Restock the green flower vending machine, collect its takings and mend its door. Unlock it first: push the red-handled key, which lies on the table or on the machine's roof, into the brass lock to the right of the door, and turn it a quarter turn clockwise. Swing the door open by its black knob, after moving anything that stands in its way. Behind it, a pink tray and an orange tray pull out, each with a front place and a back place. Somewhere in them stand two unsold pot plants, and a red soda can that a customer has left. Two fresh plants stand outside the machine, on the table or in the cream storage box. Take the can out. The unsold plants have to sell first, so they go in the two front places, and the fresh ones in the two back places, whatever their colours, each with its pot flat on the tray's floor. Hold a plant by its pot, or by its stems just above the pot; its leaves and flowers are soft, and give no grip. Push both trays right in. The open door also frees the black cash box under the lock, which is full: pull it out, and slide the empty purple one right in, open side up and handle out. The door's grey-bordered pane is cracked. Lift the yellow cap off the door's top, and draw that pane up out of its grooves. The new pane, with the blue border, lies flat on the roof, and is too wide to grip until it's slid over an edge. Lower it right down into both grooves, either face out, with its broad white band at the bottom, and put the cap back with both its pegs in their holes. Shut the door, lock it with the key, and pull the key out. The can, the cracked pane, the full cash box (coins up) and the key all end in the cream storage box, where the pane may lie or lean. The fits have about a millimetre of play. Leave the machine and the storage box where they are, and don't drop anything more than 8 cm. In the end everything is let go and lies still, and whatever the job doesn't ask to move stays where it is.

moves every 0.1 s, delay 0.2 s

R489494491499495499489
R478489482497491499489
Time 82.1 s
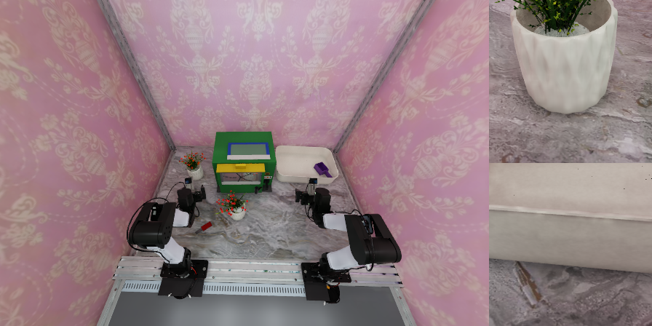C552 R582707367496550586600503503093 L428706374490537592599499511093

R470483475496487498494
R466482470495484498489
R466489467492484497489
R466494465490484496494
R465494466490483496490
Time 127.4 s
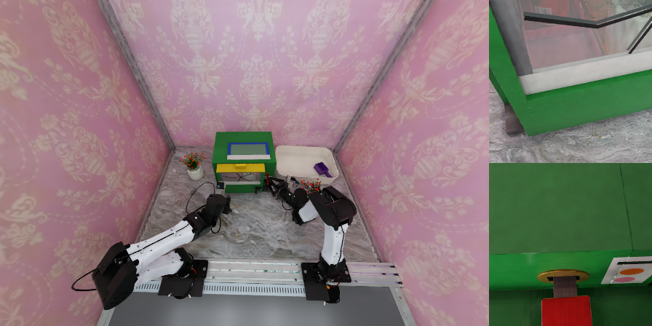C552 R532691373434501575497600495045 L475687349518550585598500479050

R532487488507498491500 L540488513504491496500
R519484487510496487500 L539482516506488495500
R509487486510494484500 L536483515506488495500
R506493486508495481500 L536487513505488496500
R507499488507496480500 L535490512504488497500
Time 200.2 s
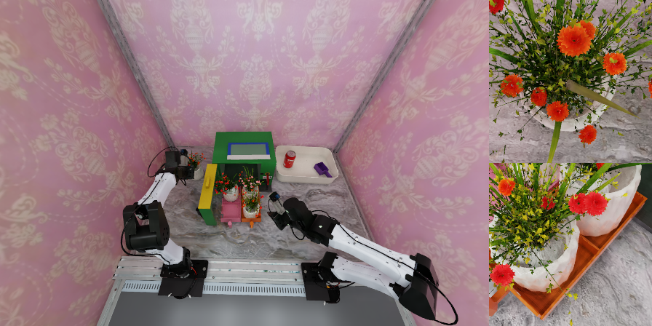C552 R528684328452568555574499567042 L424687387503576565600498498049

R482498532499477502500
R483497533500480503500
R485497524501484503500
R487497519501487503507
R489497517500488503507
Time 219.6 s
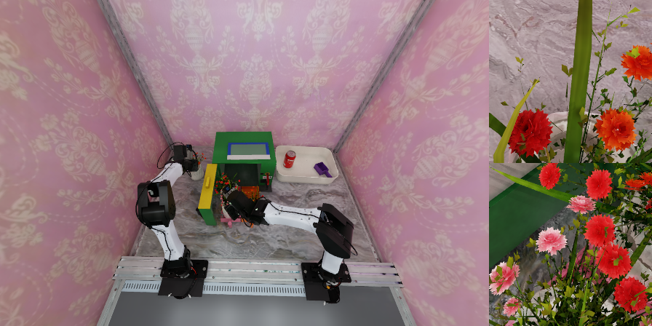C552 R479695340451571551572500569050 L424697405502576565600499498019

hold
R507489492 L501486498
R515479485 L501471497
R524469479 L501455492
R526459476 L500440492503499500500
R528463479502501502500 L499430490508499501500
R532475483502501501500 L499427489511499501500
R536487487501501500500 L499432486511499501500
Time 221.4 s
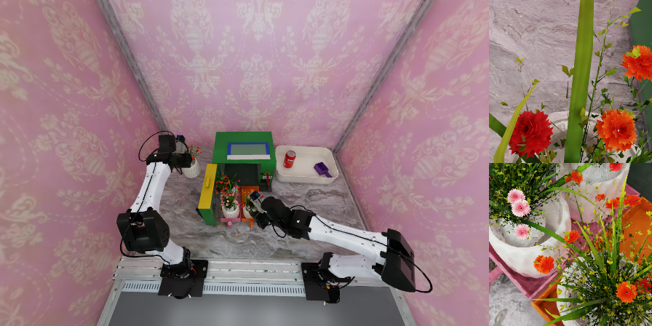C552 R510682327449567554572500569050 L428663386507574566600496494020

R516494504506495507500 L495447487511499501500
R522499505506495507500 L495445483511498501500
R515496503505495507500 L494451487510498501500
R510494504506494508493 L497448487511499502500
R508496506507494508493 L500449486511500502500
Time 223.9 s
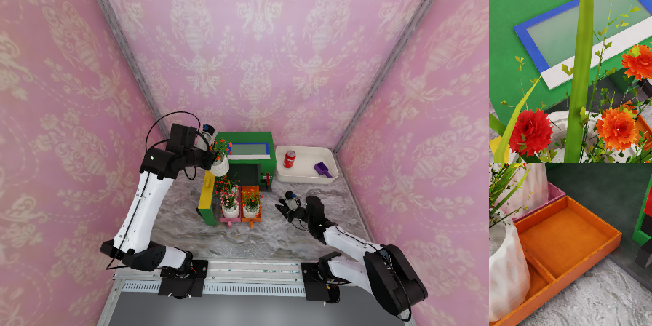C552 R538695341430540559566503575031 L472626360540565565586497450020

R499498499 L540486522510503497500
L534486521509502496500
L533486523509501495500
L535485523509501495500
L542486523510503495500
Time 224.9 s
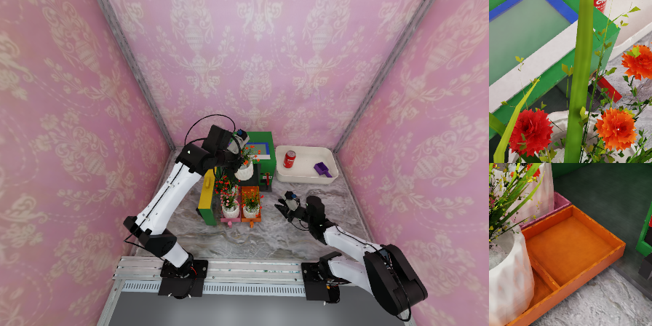C552 R537694340428538559564502577031 L498632360550567555575497434020

L522530520505502498500
L516528519506501498500
L512522517508501496500
L511515516510501494500
L510503515512501493500
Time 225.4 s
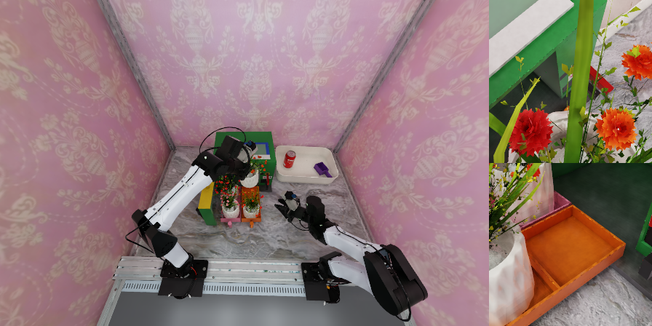C552 R537694340428538559564502577031 L505647361550572549572497430020

L509499514512500493500
L509499515513500492500
L508504515513499492500
L507509514512499493500
L508507515511499493500
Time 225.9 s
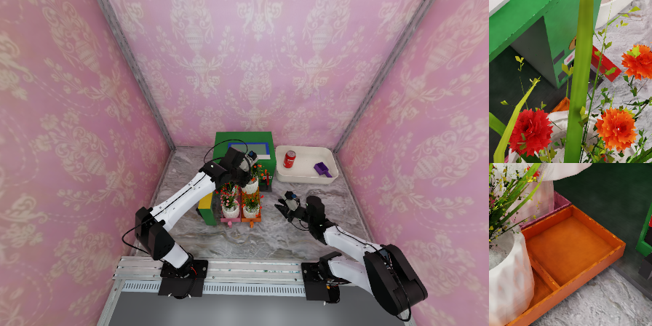C552 R537694340428538559564502577031 L506664361550573546570497429020

L508501516512499492500
L509493517512499492500
L508486516512499492500
L506490514510498493500
L505491513509498494500
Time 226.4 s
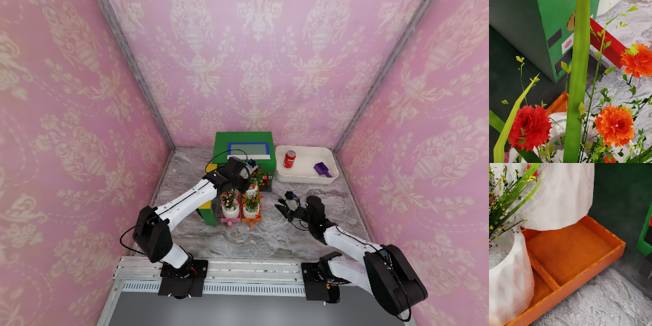C552 R537694340428538559564502577031 L506674361551572547569498428020

L505492513508498494500
L505490513508498494500
L505490513508498494500
L505491513508498495500
L505492513508498495500
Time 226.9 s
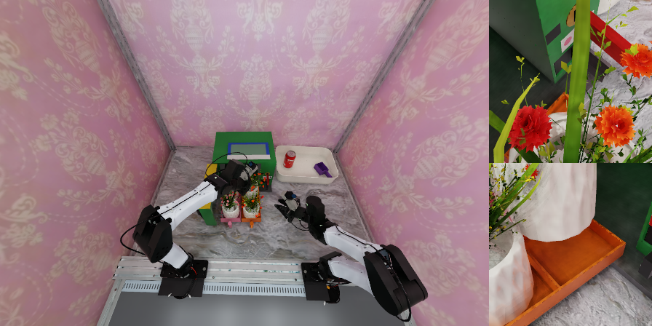C552 R537694340428538559564502577031 L506678361552571548569498428020

L505489513508498495500
L505488513508498495500
L505486513508498495500
L505485513508498495500
L505485513508498495500
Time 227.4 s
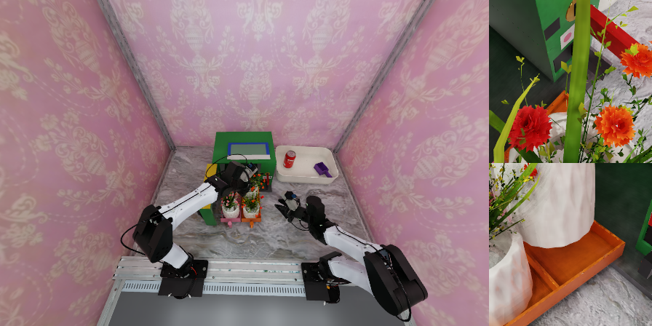C552 R538694340428538559564502577031 L506680361552571548569498428020

L505484513508498495500
L504485512507498495500
L503488510506498496500
L501491508504498497500
L500494505503499499500
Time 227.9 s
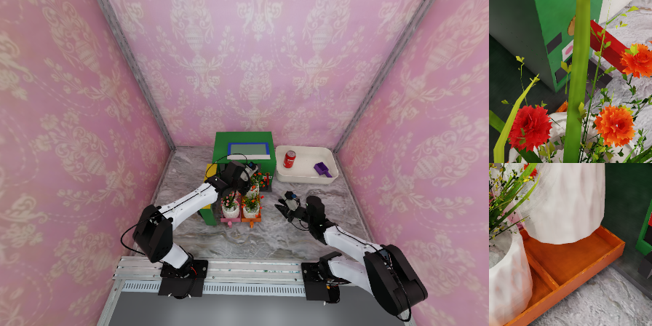C552 R538694340428538559564502577031 L507678362554568550569499428020

L499496503
L499498501
L499498501
hold
hold
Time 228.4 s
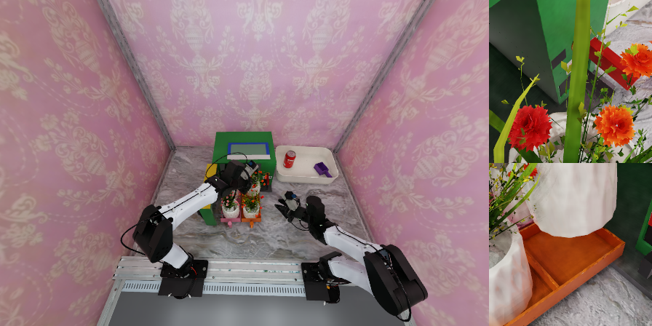C552 R538694340428538559564502577031 L508677364555565553570500428020

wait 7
L496501500
L492502501499500500500
L492508501498500501500
L494513501497500502500
L498517499496501502500
L500517497496501502500
L500520497495501502500
L500523498494501503500
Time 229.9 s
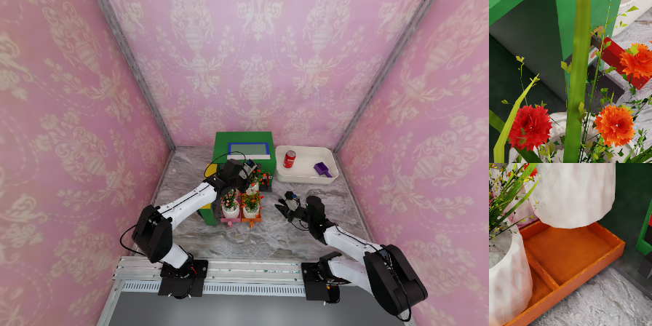C552 R538694340428538559564502577031 L506676365554565554570501429020

L500526498494501503500
L501528498493501504500
L501528498493501504500
L500526498494501503500
L500522498495501503500
L500519498495501502500
L500519498495501502500
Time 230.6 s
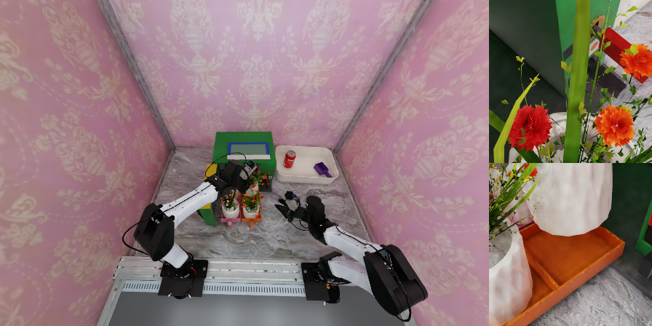C552 R538694340428538559564502577031 L507679365553567553570500429020

L500519498495501502500
L500518498495501502500
L499513498497500501500
L499508498
L499505498
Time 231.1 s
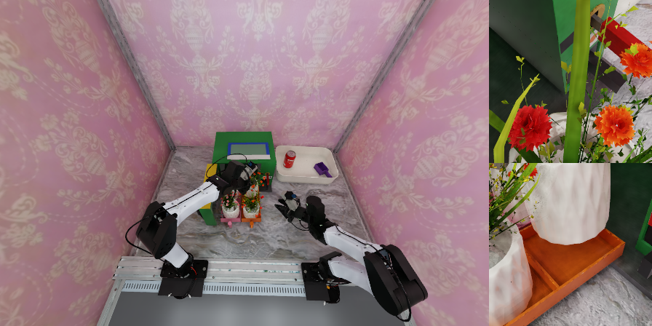C552 R538694340428538559564502577031 L507681365552568551570499429020

hold
hold
hold
hold
L501498501
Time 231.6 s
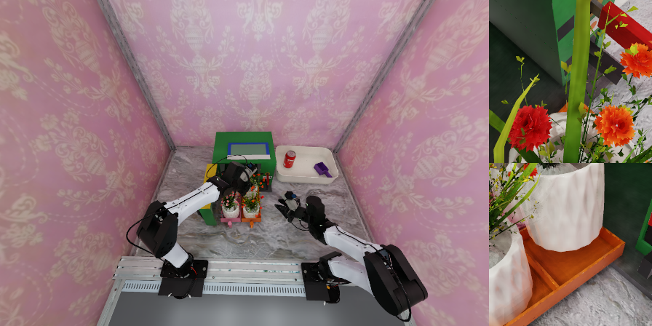C552 R538694340428538559564502577031 L506684364552570549570499428020

L501498501
L501498501
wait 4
L500502500499500501500
L500506500
L500509500498500502500
L500510500497500502500
L500512500497500502500
L500512500497500502500
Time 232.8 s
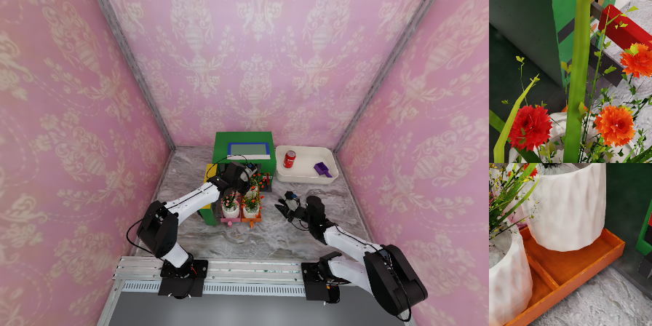C552 R538694340428538559564502577031 L507684365552570549570499428020

L500512500497500502500
L500511500497500502500
L500512500497500502500
L500511500497500502500
L500512500497500502500
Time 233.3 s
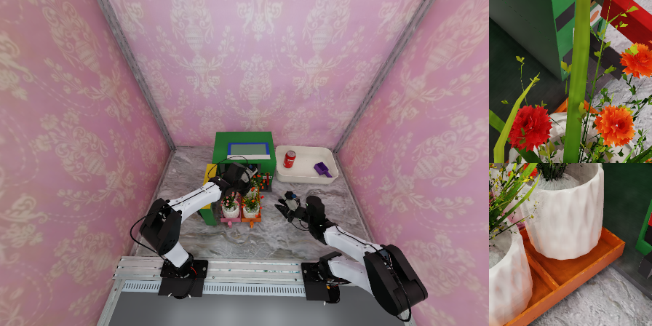C552 R538694340428538559564502577031 L507688365551572548570498428020

L500511500497500502500
L500511500497500502500
L499512500497500502500
L499513500497500503500
L499512500497500503500
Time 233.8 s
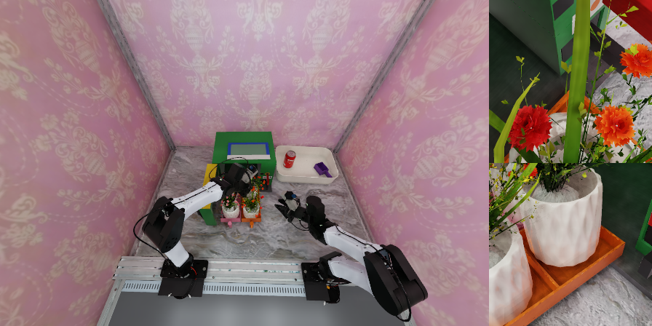C552 R538694340428538559564502577031 L507691365550574546570498428020

L498509500497500502500
L498506500
L498504500
L498504499
L498504500
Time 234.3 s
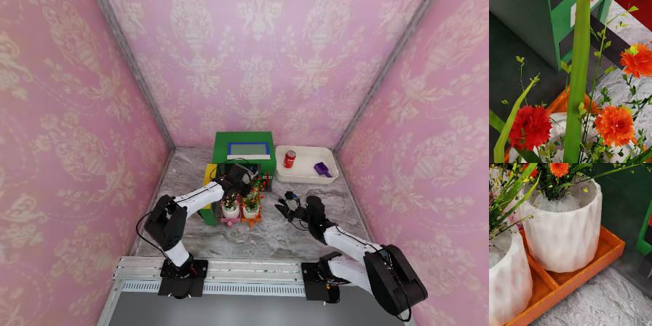C552 R538694340428538559564502577031 L507693365549575545570497428020

L498503500
L498503500
L498501500
L498501500
L498501500
L498501500
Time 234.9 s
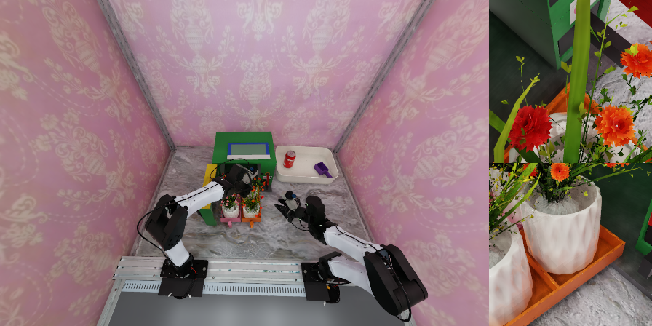C552 R538694340428538559564502577031 L507694365549575544569497428020

L498501499
L498501499
L498501499
L498501499
L498501499
L499501499
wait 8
L499501499500500501527
L499501499500499501527
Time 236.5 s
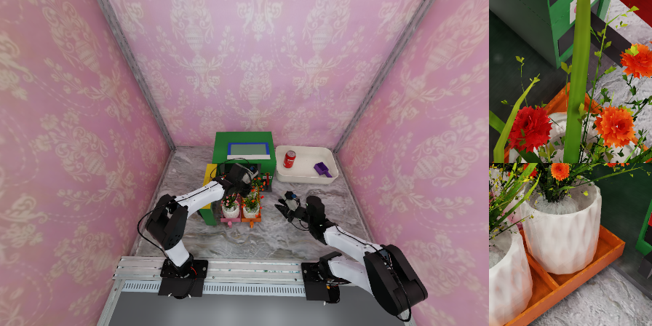C552 R538694340428538559564502577031 L507694365549576543569496428020

L500500500501500500516
hold
L502499500
L502499500
L502499500
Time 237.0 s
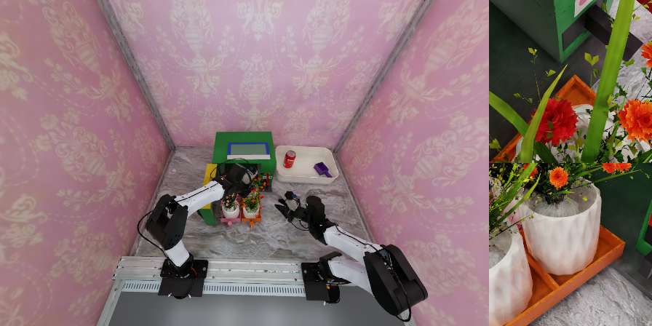C552 R538694340428538559564502577031 L506694365547577544570497429046

L502499500
R495498487499505499500
R490496473497511497500
R489497470497512497500 L500501498
R494504470493517496500 L500502498
R500515474489523493500 L499502497
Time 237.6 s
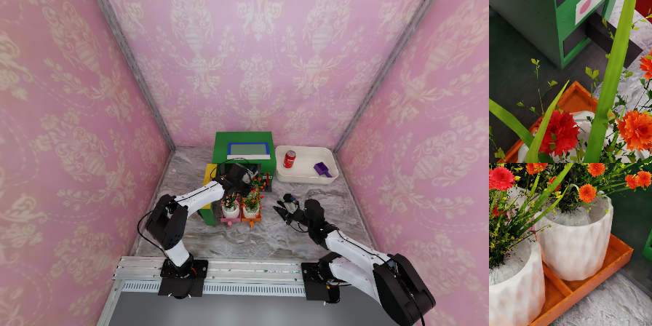C552 R533690335429536560565500576031 L507693365548575545570497429046

R502519477489522492500 L499502498
R499514480492525493500 L494489493
R496510487494529493500 L490477489
R494502491496526496500 L489475487
R489501497498527498500 L486471485
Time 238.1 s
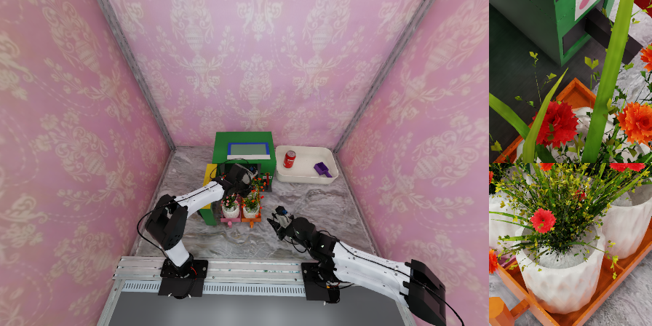C552 R526691320439544566574502567031 L506693365548576545570497429046

R487502501500529499500 L484472484
R485498500501523500500 L485479486497500502500
R482497500502521502500 L487469491499498501495
R483497503503520503500 L489461495501496499495
R479500502503519502500 L490456497502495498494
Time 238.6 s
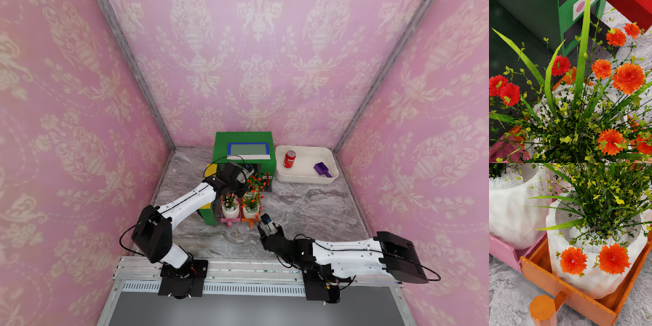C552 R516695315456551573585498553031 L502683360548575546570498429046

R476504500502516501500 L489452499502492498494
R478504501502516501500 L488452502502490498494
R478504500503515500500 L488453503502489498494
R487503500503512500500 L489468501501491499494
R489506500503511499500 L485471507501489499494
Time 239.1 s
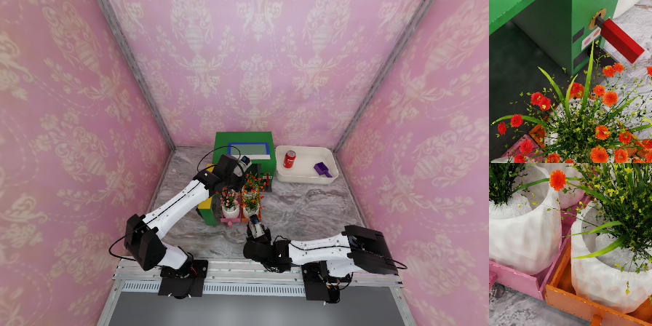C552 R504696316470550581594501534031 L499665360548571552574499433034

R489509502503511498500 L481472515500487499494
R482512501503511497500 L479465523501484498494
R489510500503508497500 L484475520501487499494
R498511502503506497500 L483491524499487500494
R504513506504505497500 L480504530496486502494
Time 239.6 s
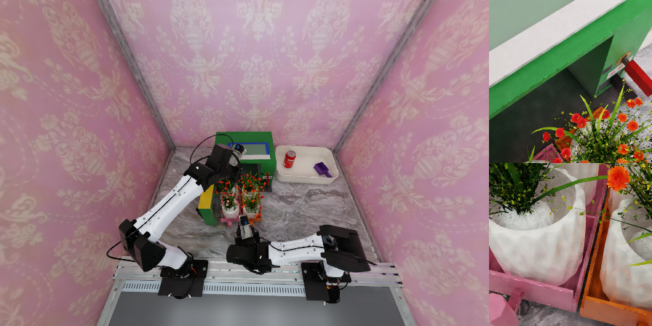C552 R494699316478550584597503524031 L494650364544565562582499443023

R502518508504504496500 L475504540496484501494
R501516507504503496500 L481501532497487501494
R501515507503503497500 L481500530498488500494
R502514509503503498500 L481500532498488500495
R502518511503502498500 L478501540498486500500
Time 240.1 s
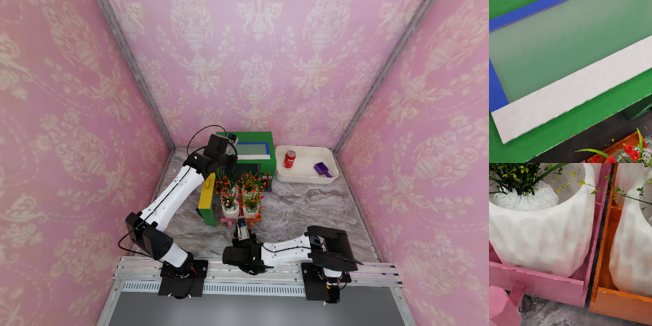C552 R493704316481550584598501522031 L487648375535566567589498455014

R503517509503502497500 L481504532498488501500
R504520508503501496500 L483511532498488501495
R503521507503501496500 L484514533498488501495
R504523507502500495500 L483514539498487500500
R505521506502500495500 L485512534499489500500
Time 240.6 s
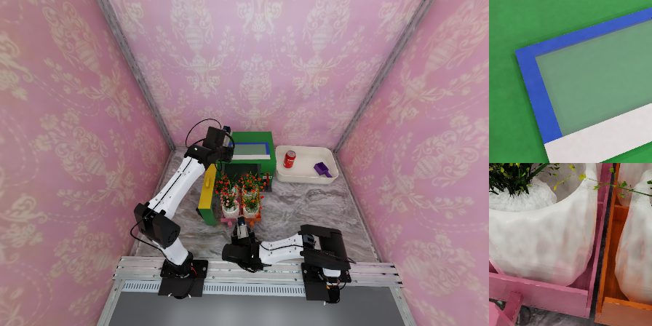C552 R492708319481549585598504520031 L481649387525566571595498468001

R505515504502500496500 L489513529500491500500
R504511502501500496500 L494512524501492500500
R504509501501500496500 L496511525501493499500
R506510501501500495500 L496511524501493499500
R506510501501500495500 L495509522501494499500
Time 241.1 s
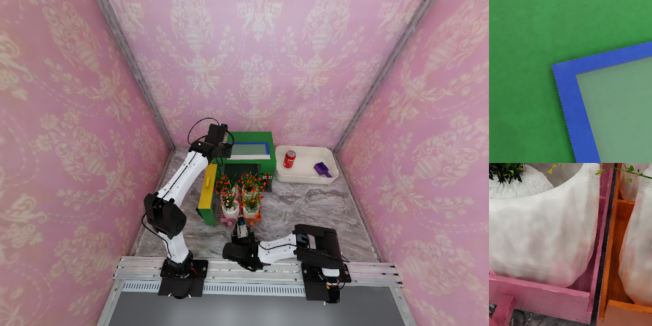C552 R492711321481548586598504520031 L477654396518568571597499477000

R506510501501501494500 L495507519501495500500
R506509501501501495500 L496505518502495500500
R505506501501501496500 L497505517502495500500
R504501501 L497507516501495500500
R503499501 L496508517501495500500
